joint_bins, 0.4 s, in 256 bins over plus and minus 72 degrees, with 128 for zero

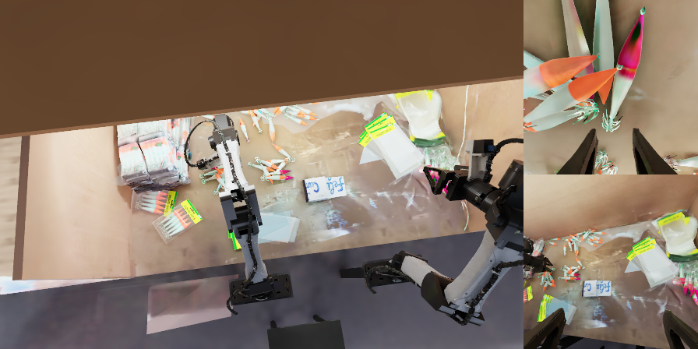R joints -27 73 116 -94 -31 -9, 232 -254 414, 72 20 -66, 1 -96 -28, 93. L joints 6 131 108 -66 0 -93, 443 280 34, 1 -1 -100, 98 17 1, 35. Camera 37 226 1239, 28 -4 -96, -13 -99 0

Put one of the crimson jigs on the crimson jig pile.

128 128 128 128 128 128 255 128 129 125 132 128 128 95
